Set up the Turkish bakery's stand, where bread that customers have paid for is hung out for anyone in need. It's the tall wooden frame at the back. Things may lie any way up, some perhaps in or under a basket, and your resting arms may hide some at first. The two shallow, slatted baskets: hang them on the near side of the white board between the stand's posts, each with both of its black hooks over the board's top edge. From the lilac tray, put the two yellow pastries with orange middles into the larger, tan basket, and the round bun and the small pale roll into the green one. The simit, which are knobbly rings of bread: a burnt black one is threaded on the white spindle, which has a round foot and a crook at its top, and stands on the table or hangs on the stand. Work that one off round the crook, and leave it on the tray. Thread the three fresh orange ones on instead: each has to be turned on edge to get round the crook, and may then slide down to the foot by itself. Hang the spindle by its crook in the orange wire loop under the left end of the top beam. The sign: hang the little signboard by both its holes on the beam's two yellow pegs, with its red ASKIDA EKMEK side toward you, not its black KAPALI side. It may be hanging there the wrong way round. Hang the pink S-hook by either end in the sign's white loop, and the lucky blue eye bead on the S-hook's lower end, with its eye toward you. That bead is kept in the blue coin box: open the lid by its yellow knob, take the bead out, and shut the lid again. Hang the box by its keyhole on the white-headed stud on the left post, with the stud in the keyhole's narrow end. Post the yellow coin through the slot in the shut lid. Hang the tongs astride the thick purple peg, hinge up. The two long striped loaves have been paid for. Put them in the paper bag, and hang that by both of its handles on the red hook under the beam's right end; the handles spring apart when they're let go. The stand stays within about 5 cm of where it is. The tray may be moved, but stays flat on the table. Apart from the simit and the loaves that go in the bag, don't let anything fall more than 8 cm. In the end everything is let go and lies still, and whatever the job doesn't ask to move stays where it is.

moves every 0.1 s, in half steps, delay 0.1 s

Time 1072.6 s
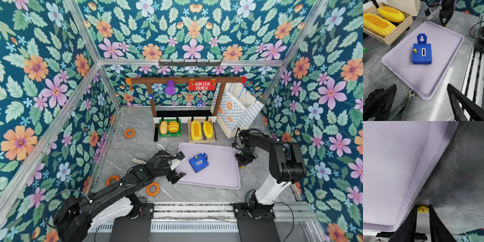C552 R598729338506598484594499533024 L502697323565565539552499414092

R500500500500500500507
hold
hold
hold
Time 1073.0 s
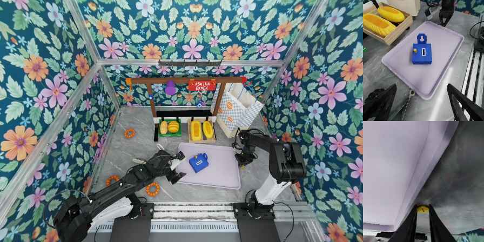C552 R598729338506598484594499533024 L502697323565565539552499414092

R500492500 L473488508499488503500
R500484500 L446476515495476504500
R500480500 L436472516493472504500
R497458499 L429468514491468505500
R496436499502498499500 L425476507486466509500
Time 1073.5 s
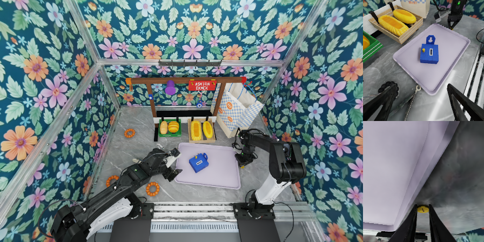C552 R598729338506598483594500533024 L495692326561564546561500420092

R495430504 L430484503484468509500
R477420499515498502500 L428484504484468509500
R454420487522496504500 L426486504482468508500
R444424482525494505500 L426486504483468507500
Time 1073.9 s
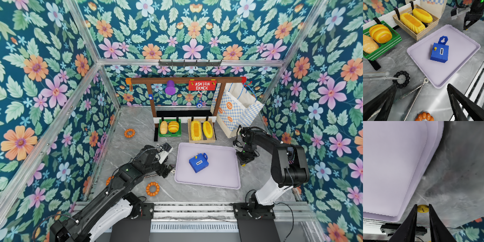C552 R596721339507599487594498534024 L484687329551567554573499432092

R435432474530494507500 L427480502483468507500
R434442470530496507500 L427480500483468507500
R435452472526498509500 L431482501483470505500
R433448479530498509500 L429480501483470505500
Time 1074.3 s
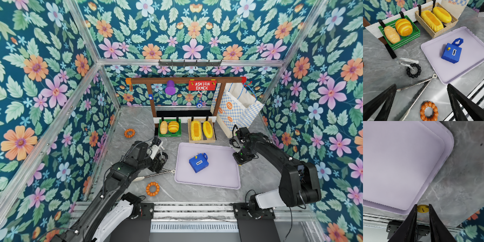C552 R587711335506600503592494539024 L472682332539571559585498447092

R432448484533500511500 L429480499483472505500
R436452484532500509500 L439482498485476505500
R436446489537500509500 L441484498482478503500
R437444493538502509500 L441484498482478503500
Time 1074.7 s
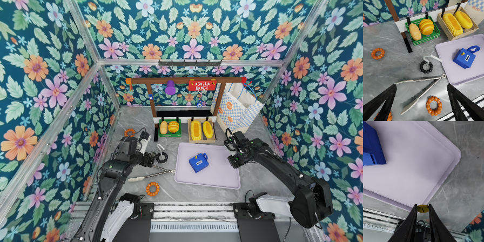C552 R576704331501599517590492544024 L459677334525573564594498466092

R440446496537502509500 L443482499484478503500
R439444498539504511500 L445480498484478503500
R435440501543504511500 L443480499484478503500
R437440505542504514500 L446482500485478500500
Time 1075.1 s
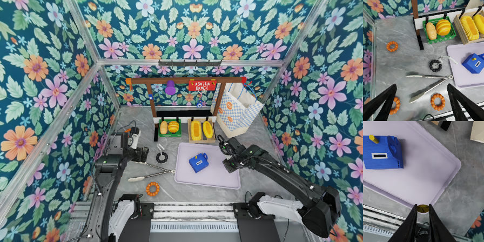C552 R566699326498595530587487547024 L448672336512577563598499482092

R437442520542508520500 L442480502484476501500
R436444535541510525500 L437478501484474501500
R439448538539510525500 L444480503486478502500
R427446542541508531500 L468494498488488502500
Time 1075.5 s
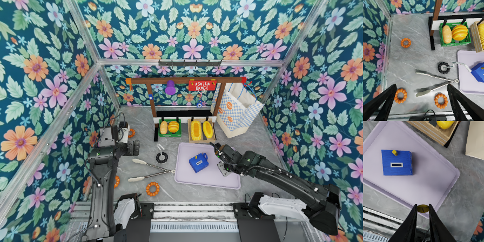C552 R558695325494590543587483547024 L436667338501579561600500499092

R419444542544506534500 L491508490489498499500
R406452548544504539500 L502506487492502500500
R401462552541504544500 L503502491494502500500
R398466557538504549500 L504502492
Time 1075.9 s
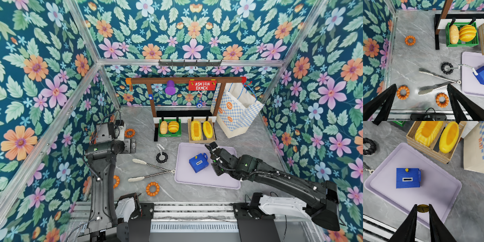C552 R548692329485582556588485546024 L433667339498582558600500503092

R392462557540502553500 L504500492
R394474556538498555500 L503502495
R397488558536494556500 L503504497
R409490552533494552500 L502504499
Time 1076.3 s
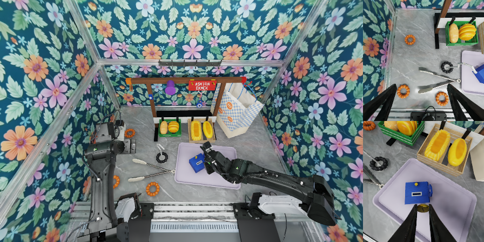C552 R537697334473572564589493545024 L433667338498582557600500503092

R428496546531494547500
R441492538532492542500
R455486531528494535500
R465480528524494528500
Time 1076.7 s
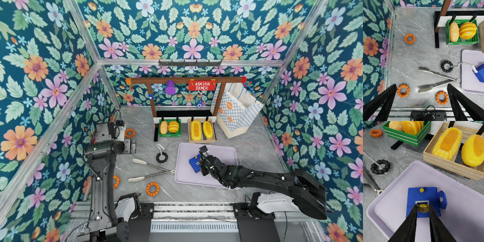C552 R532708337465565568588498548024 L434667338499583556600500503092

R470470524521496527500
R475472520518498524500
R482476516514498519500
R481476514513498515500
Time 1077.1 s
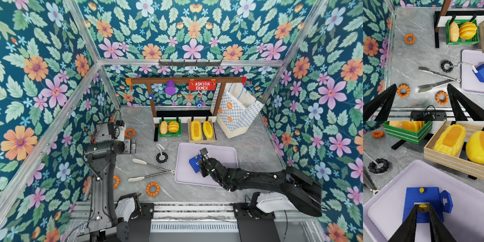C552 R531712337462561570587498549024 L434667338499583556600500503092

R483474514511498513500
R485476513511498513500
R487476512510498512500
R487480512510500512500
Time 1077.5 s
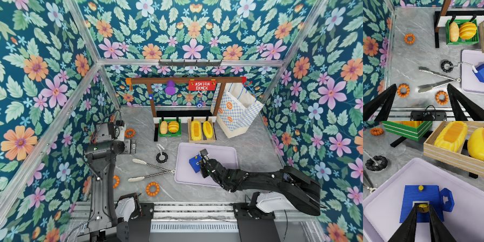C552 R532714337462561569587497550024 L434667338499583556600500503092

R485478513510500512500
R483474514511500513500
R483470514511500513500
R483470514509500514500
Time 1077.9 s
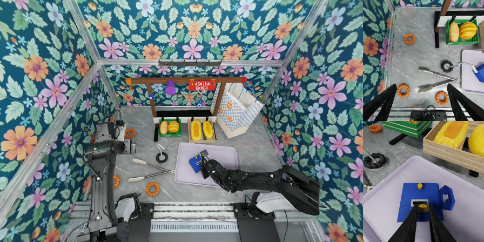C552 R533715337462561569587497550024 L434667338499583556600500503092

R483470514508500512500
R483470514508500512500
R483470514508500512500
R483472514508500512500
R485474511508500512500
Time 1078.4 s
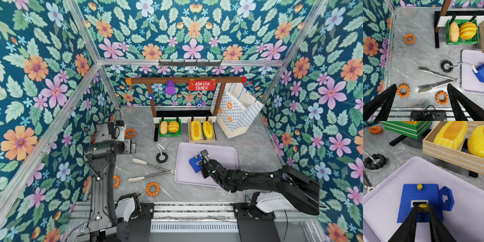C552 R533715337462560570587497550024 L434667338499583556600500503092

R486478509507500508500
R491484505504500505500
R495490504
R496492501
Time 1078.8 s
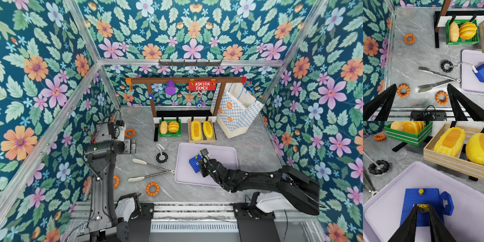C552 R531713338460557571587499550024 L434667338499583556600500503092

R496492501
R496494501
R496494501
R498496501
hold
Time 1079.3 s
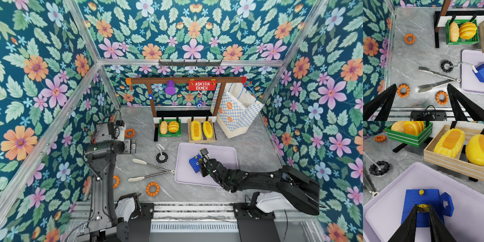C552 R531712339459557572587499550024 L434667338499583556600500503092

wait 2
R501504502
R499508503
R497512503
R495516504
R495518504497500499500
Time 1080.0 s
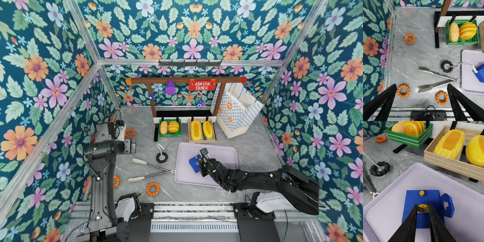C552 R530712339459557572587499550024 L433667338499583556600500503092

R495516504
R496512501
R496508501
R496506501
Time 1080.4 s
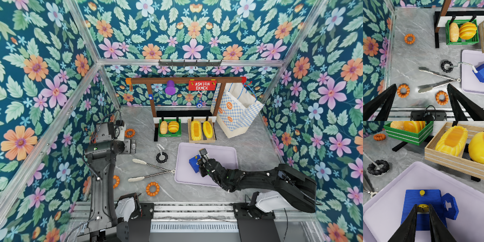C552 R530714339460557571587499550024 L433667338499583556600500503092

R498506501
R498508501
R498506501
R498504501
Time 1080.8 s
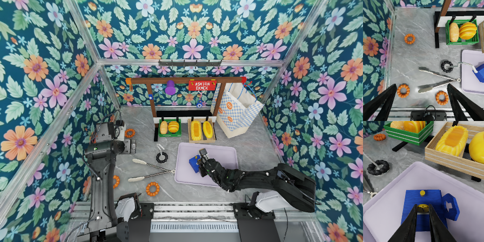C552 R530714339460557571587499550024 L433667338499583556600500503092

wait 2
R500502500
R499506498
R499508498
R499508498
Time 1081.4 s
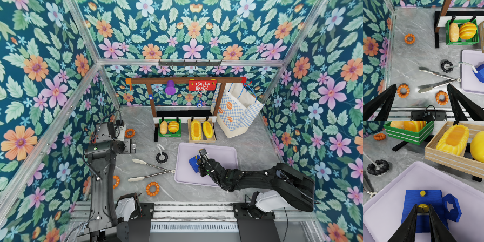C552 R529715339459557571587499550024 L433667338499583556600500503092

R501508497
R503510497
R503514497
R505518496
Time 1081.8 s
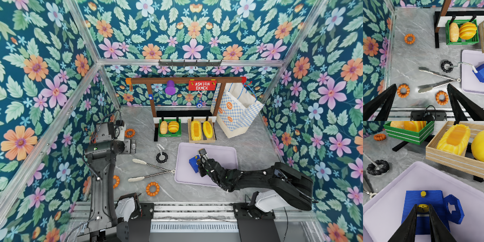C552 R529715340459557571587500550024 L433667338499583556600500503092

R507516496
R509516495
R510516493
R510516493
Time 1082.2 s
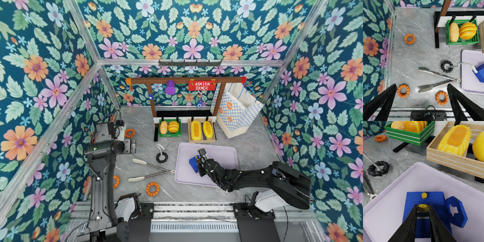C552 R528715340458556572587500550024 L433667338499583556600500503092

R512516492
R512516492
R512516492
R510516493498500494500
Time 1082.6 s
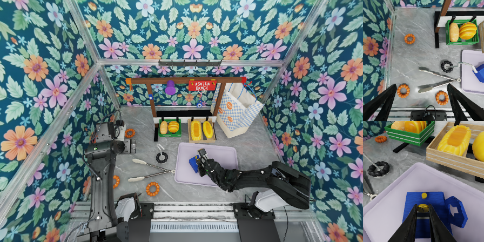C552 R528715340458555572587501550024 L433667338499583556600500503092

R510514493498498494500
R511514494496500493500
R511514494496500493500
R509514495496500493500
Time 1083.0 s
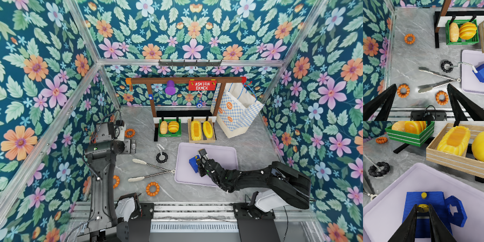C552 R528715340458555572587501550024 L433667338499583556600500503092

R509514495496500493500
R509514495496500493500
R509514495496500493500
R509514495496500493500
R509514495496500493500
R509514495496500493500
R509512495496500493500
R507512496496500495500
R507512496496500495500
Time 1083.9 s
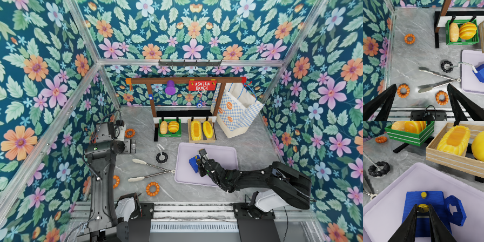C552 R529715340458555572587501550024 L433667338499583556600500503092

R505512496
R505512496
R505510496
R505510496
R505510496
R505510496
R505510496
R503510497
R505510496
R503510497
R505510496
R503510497
R504504499
R502498499499500498500
R503492497
R504488492499498498500
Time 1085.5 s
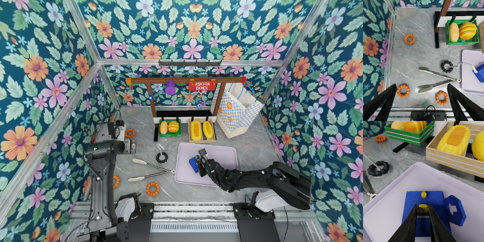C552 R529715340458556572587500550024 L433667338499583556600500503092

R502490493
R490474501504498507500
R485470507507498510500
R483470507508500512500
